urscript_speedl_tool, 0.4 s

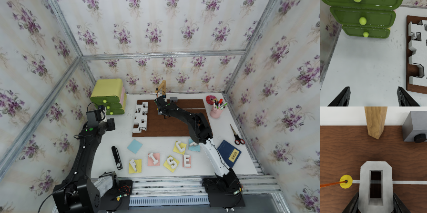R 18 829 657, -1 77 64, 100 0 2, 42. L -335 680 441, -12 71 70, 99 0 16, 67. Camera 866, -1 77 64, 100 2 0

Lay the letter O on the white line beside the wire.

speedl(in_tool([0.005, 0.000, -0.006, 0.00, 0.01, 0.01]), a=5) # right
rq_move(105) # right
speedl(in_tool([0.000, 0.000, 0.000, 0.00, 0.00, 0.00]), a=5) # left
rq_move(74) # left
